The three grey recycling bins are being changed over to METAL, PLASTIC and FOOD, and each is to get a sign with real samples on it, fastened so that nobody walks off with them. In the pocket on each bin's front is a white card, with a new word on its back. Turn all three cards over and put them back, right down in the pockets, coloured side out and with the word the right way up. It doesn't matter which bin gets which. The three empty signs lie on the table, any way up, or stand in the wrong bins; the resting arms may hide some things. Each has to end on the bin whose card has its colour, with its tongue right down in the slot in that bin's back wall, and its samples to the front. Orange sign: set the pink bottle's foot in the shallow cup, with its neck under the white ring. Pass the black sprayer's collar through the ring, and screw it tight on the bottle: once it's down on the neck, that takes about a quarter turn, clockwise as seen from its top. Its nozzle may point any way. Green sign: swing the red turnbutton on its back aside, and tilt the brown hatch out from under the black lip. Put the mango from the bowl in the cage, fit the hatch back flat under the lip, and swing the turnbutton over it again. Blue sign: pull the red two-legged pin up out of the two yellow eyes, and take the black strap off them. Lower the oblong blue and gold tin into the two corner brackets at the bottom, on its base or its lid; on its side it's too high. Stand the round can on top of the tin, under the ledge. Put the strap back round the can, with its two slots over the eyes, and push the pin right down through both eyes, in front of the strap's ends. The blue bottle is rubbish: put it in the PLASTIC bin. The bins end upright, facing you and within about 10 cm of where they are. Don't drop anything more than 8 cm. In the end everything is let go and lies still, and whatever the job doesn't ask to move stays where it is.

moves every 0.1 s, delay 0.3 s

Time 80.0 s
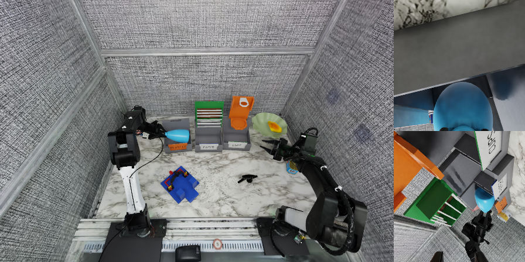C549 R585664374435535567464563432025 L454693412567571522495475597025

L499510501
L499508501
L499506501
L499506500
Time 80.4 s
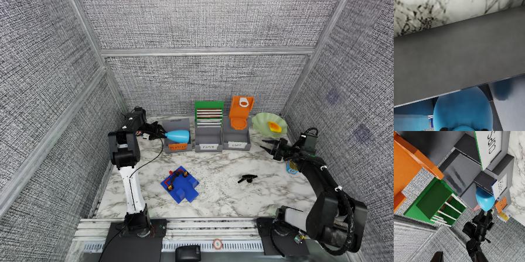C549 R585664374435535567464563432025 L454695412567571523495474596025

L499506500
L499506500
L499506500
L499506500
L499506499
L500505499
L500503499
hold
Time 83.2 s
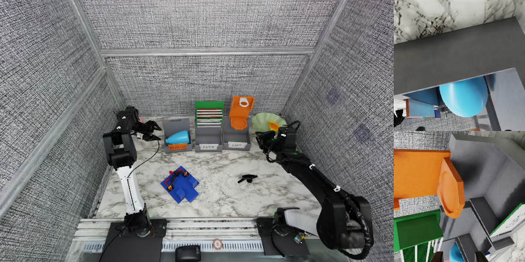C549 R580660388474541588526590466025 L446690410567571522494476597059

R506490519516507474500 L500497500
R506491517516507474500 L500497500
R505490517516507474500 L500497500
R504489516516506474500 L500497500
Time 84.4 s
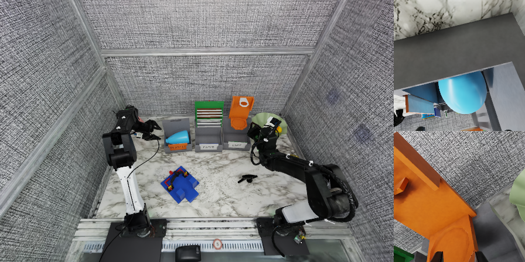C549 R577657403502512599582557491025 L446689410567570523494475597059

R499482511518505475500
R499481511518505476500
R499479511518505477500
R500476510517505480500
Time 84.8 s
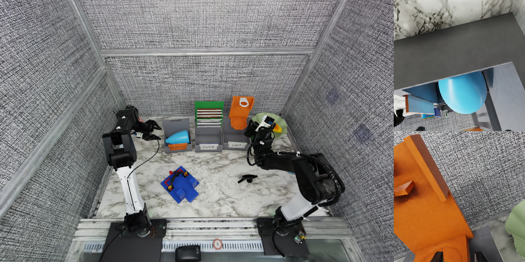C549 R576658407506501600592539494025 L446689410567571523494475597059

R500475509516504483500
R500477507515504485500
R500481507514504485500
R500485508513503485500
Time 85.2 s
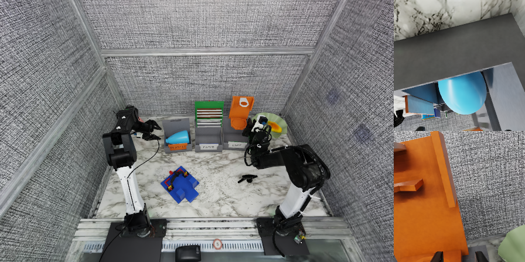C549 R574657410506488599598519496025 L446689411567571523494475597059

R500487506510503488500
R500487503508501493500
R499488500506500496500
R499491500504500498500
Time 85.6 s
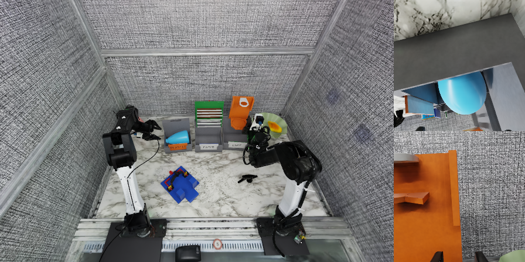C549 R574655413507478597600505494025 L446689411567571523494475597059

R499494501
R499495501
R499496501
hold
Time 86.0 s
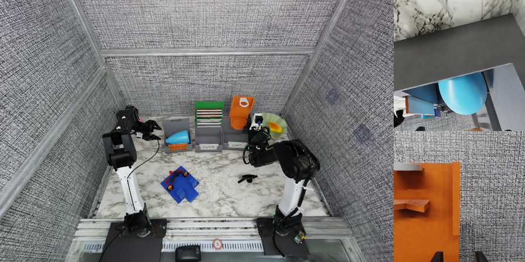C549 R574653413507474596600502493025 L446689410567571523494475597059

hold
R499502501
hold
hold
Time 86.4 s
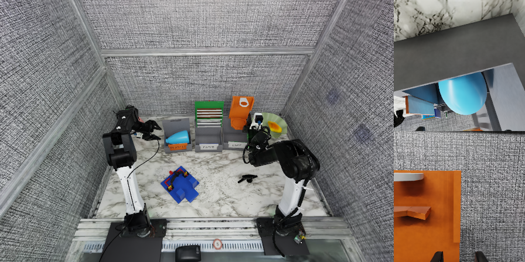C549 R574652413507473596600502494025 L446689410567571523494475597059

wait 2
R501499508
R501496516
R501497515
R502500515
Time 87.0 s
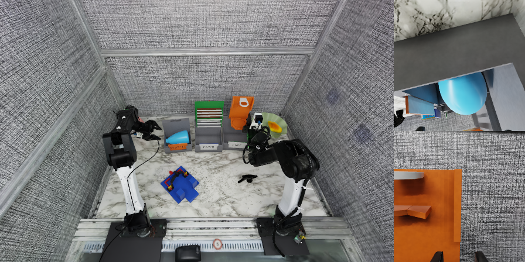C549 R574652413507472596600502494025 L446689410567571523494475597059

R501504514497499500500
R501504516497499500500
R501506512497499500500
R500506510496500500500
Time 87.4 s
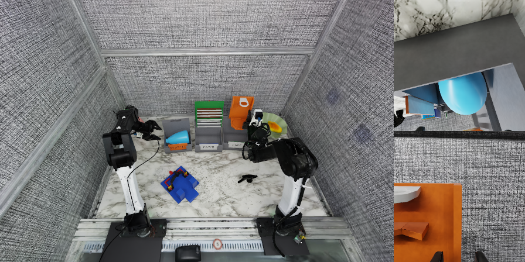C549 R574648418507470595600502494025 L446689410567571523494475597059

R500505510496500500500
R500504511497500500500
R501504511497500500500
R502506511497500500500
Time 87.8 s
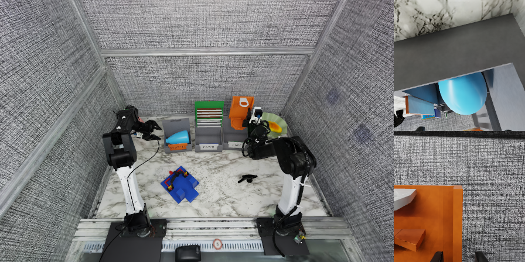C549 R574648421507470595600502494025 L446689410567571523494475597059

R502506509496500500500
R501506507497499500500
R500506504497499500500
R500506503
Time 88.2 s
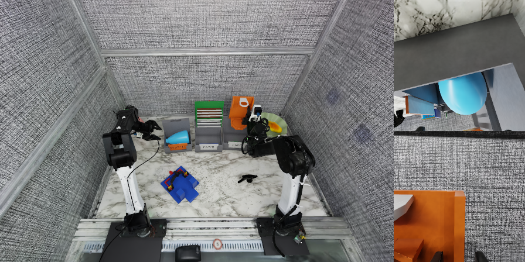C549 R575647424507470595600502493025 L446689410567571523494475597059

R500506502
R501506502
R501505502
R501503501
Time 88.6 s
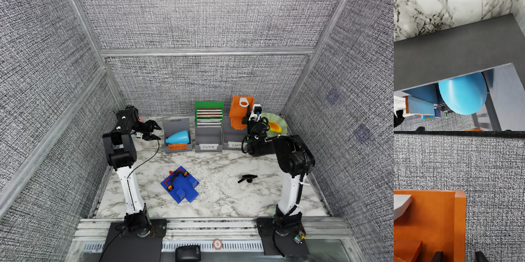C549 R575648424506471595600501494025 L446689410567571523494475597059

hold
hold
hold
R500499500500500501475
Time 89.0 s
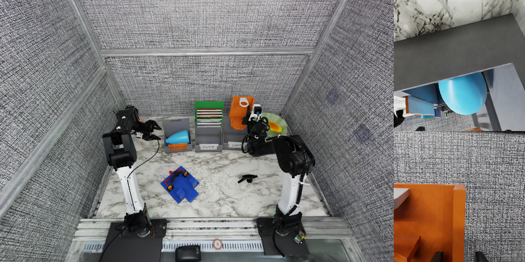C549 R575649425506473596600501494025 L446689410567571523494475597059

R500499500500500501475
R500499500500500500491
R500499500500501500494
R500499500500501500494
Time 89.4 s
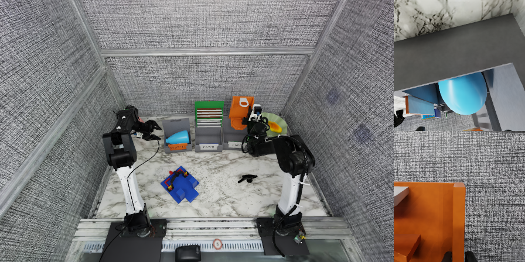C549 R575649425506473596600502494007 L446689410567571523494475597059

R500499500500501500494
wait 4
R501497501
R501496502499500500494
R501494503498500500494
R500492503497500501494
R499493502
R499493501
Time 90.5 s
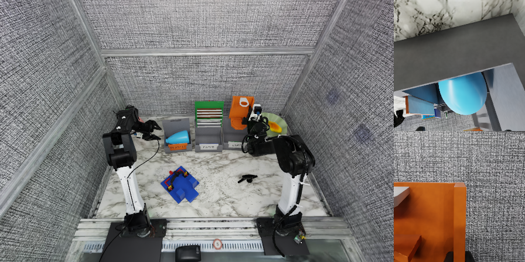C549 R575649425506474596600502494007 L446689410567571523494475597059

R500493499
R501493499
R501493499
R501493499
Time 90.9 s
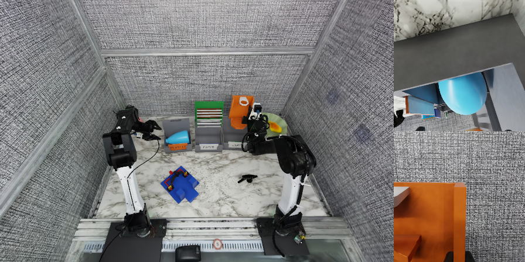C549 R575649426506476597600502494007 L446689410567571523494475597059

R500493498
R500493498
R500494498
R501494498
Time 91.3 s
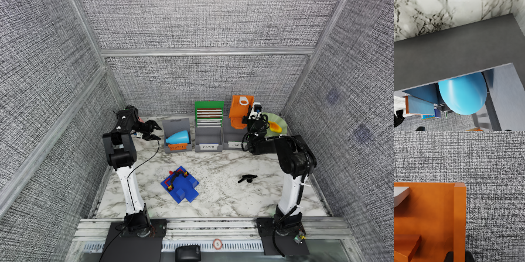C549 R575649427506477597600502494007 L446689410567571523494475597059

R501494498
R500494498
R500494498
R500494498
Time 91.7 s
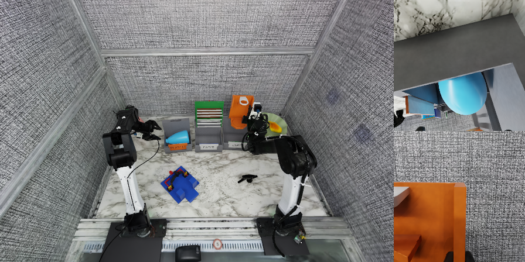C549 R575649427506478597600502494007 L446689410567571523494475597059

R500495498
R500495498
R500495498
R501495498
R500495498
R500495498
R500496498
R501498499
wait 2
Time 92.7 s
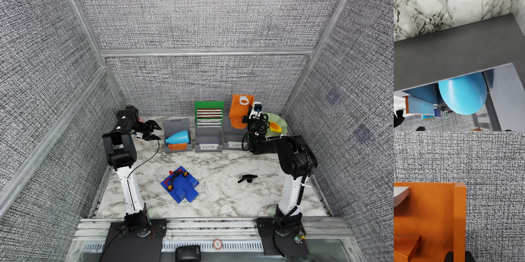C549 R575647426506477597600503494007 L446689410567571523494475597059

hold
R500502500
R499503500
R499503500
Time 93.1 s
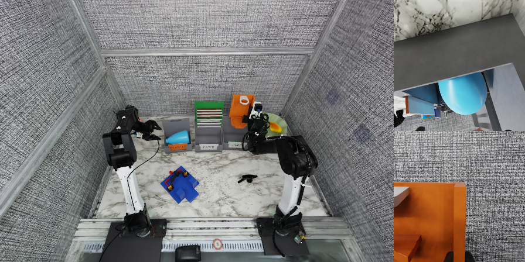C549 R575647426506476597600503494007 L446689410567571523494475597059

R500501501
R500499501
R500497501
R500495501
R500492501
R499490501
R499490501
R499490502
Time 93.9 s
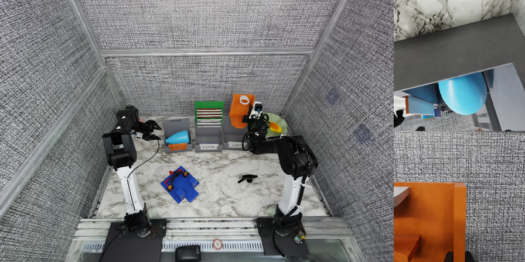C549 R575646426506475597600503494007 L446689410567571523494475597059

R500489503
R499488502
R499485502
R499482501
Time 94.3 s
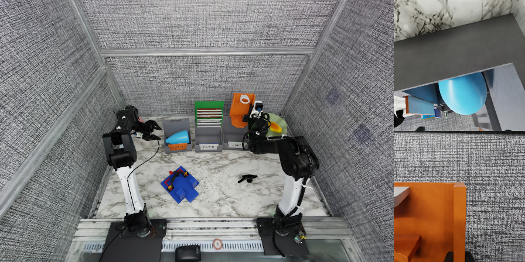C549 R575645426506476597600503494007 L446689410567571523494475597059

R500481501
R500479501
R500476500
R499475500
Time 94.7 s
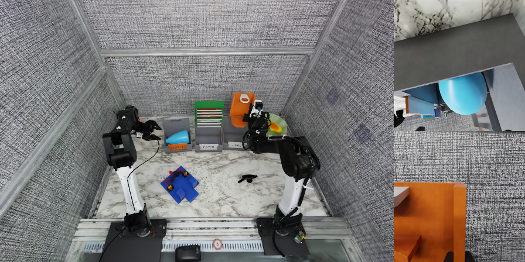C549 R575644426506478597600502494007 L446689410567571523494475597059

R500473500
R500474500
R500478502
R498486503
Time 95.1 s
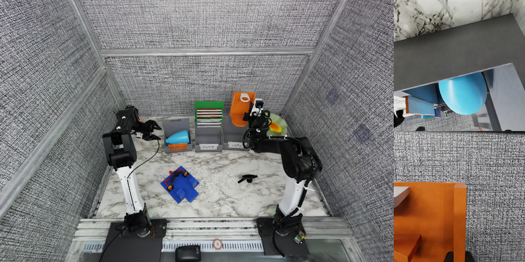C549 R575641426506478597600503494007 L446689410567571523494475597059

R498492504
R499494504
R499494503
R499493503
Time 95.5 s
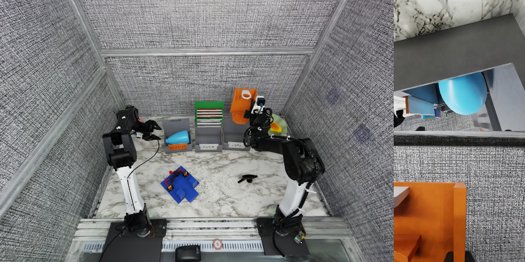C549 R575638425507476597600503494007 L446689410567571523494475597059

R499493502
R499494501
R500497500
hold
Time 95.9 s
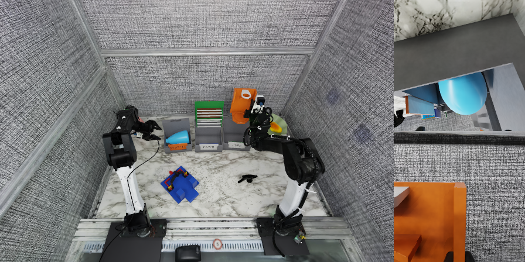C549 R575637426507476597600503494007 L446689410567571523494475597059

hold
hold
R500478490504501500494 L499477499504497494500
R501457481508502500494 L498455498509495488500
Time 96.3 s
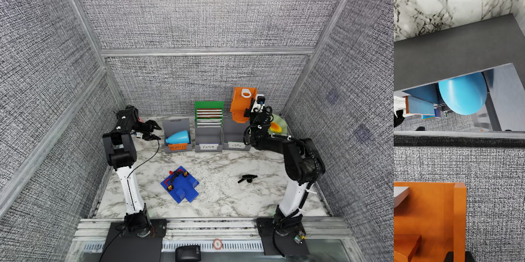C549 R575636426507476597600503494007 L446690410567571523494475597059

R503437472512502501494 L497433497513493483500
R503429467514503501494 L494415498518492481500
R502440472511503501494 L495431501515494485500
R501455478508503501494 L499457501510497489500
R501468484505503501494 L502482501504499493500
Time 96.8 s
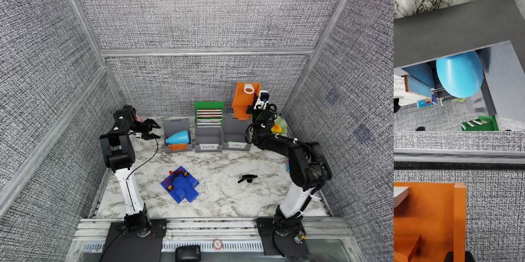C549 R576615417508463593600504493007 L445674409574559533484467593059

R494478484502502501494 L502492502502499496500
R487480481501501502494 L500493502502499497500
R487486484501500502494 L500493502502499497500
R480494482500498504494 L500493501502500498500
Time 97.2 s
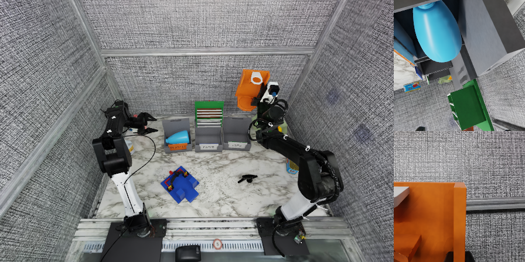C549 R576602411510455589599506492007 L446668409576554536481464592059

R475503482498498505494 L499494501
R473510483497497506494 L499496500
R469519482495496506494 L498496501
R471526483493496506494 L498497501
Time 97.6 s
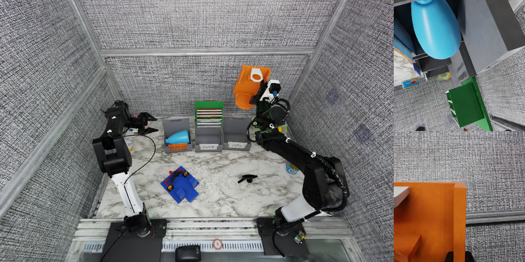C549 R570595403510451587599511495007 L446667410577552537480464591059

R469530482493496506494 L498497501
R478525489494497505494 L499497501
R480524486495497506494 L500497501
R479524482495496507494 L500498500
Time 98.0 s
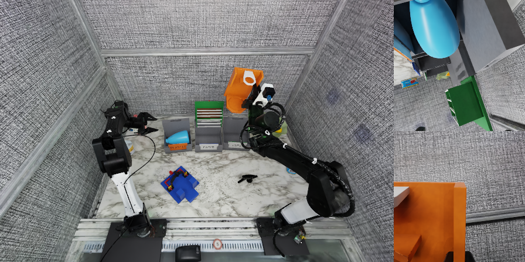C549 R557597394505454589599516502007 L446667410577551537480464591059

R474526475494495508494
R479521481496495506494
R480520482496496506494
R479522481495496506494
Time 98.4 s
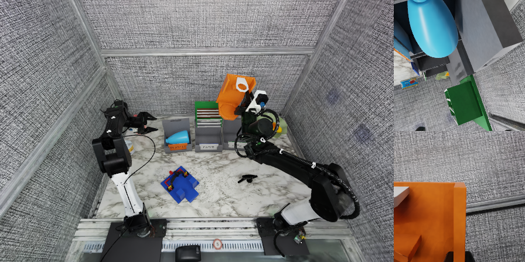C549 R550600388504457590598521506007 L446667410577551538480464591059

R475525479494496506494
R465522487494495504494
R462519498494496503494
R470517506495498502494
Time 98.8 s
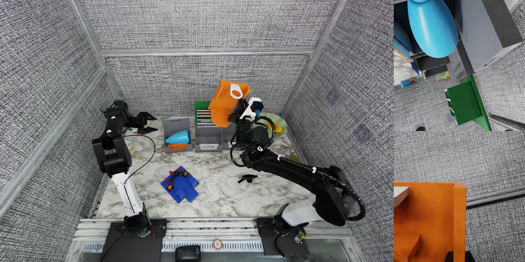C549 R543602380500460592596526511007 L446667410577551538480464591059

R467513518495499499494
R466511526495500497494
R460508532496500495494
R456513535495499493494
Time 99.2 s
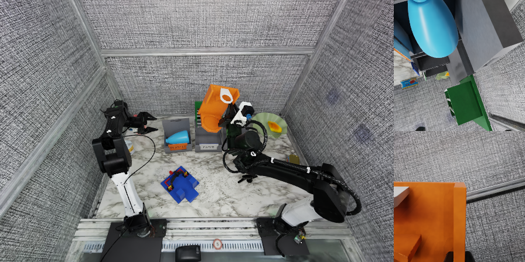C549 R534603379498462593595530514007 L446667410577551538480464591059

R454519536494499490494
R453522537493499489494
R464522528494499490494
R464524527494498490494
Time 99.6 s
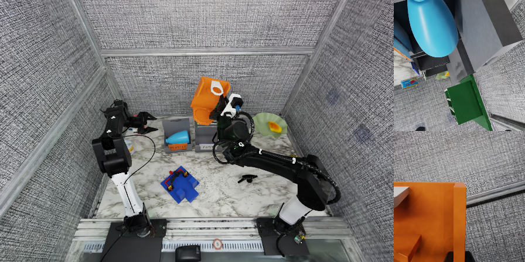C549 R524600388499462593594530513007 L446666410577551538480463591059

R461525529494498490494
R455524535495498489494
R462527529495498490494
R461534529494497488494
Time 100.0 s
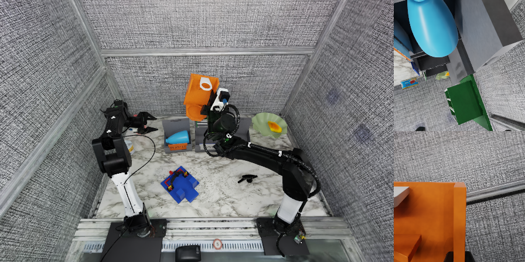C549 R516600395499465593596527512007 L446666410577551538480463591059

R460535530494497488494
R455533534495497489494
R462532527495497490494
R462538527494497489494
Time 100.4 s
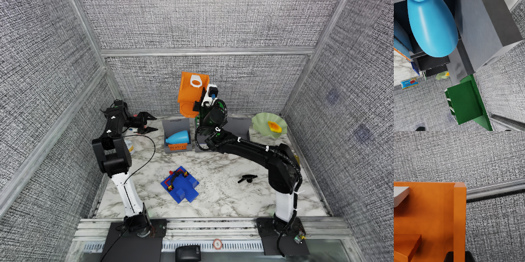C549 R506602403497466594597522511007 L446666410577551538480463591059

R462540529494497488494
R457540533495497488494
R464540527495497489494
R466548527494497488494
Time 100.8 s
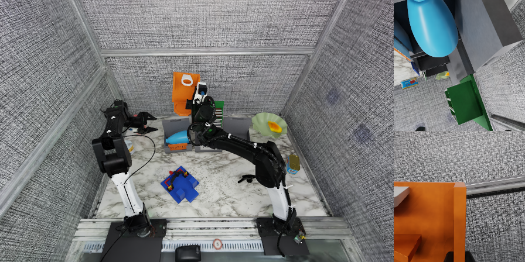C549 R498605409495468595598518511007 L446666410577551538480463591059

R466552527494497488494
R471544524495498490494
R471547524495498490494
R472549525494498489494
